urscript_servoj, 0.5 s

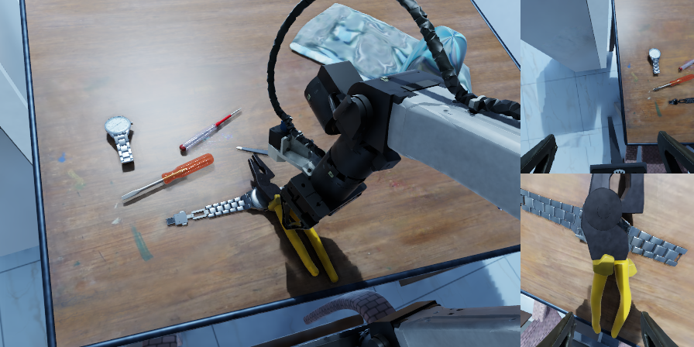R joints 6 85 52 -61 -12 -15, 215 -172 61, -8 20 -98, 35 -91 -21, 62. L joints 12 77 99 -85 6 11, 273 268 310, 47 -1 -88, -1 -100 0, 93. Camera 65 21 568, 40 -25 -88, -26 -95 15
servoj([0.1110, 1.4839, 0.9118, -1.0598, -0.2032, -0.2599]) # right
rq_move(86) # right
servoj([0.2048, 1.3392, 1.7298, -1.4793, 0.1046, 0.1903]) # left
rq_move(0) # left

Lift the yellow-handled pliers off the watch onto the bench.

servoj([0.1203, 1.5353, 0.8340, -0.9313, -0.2025, -0.2522]) # right
rq_move(85) # right
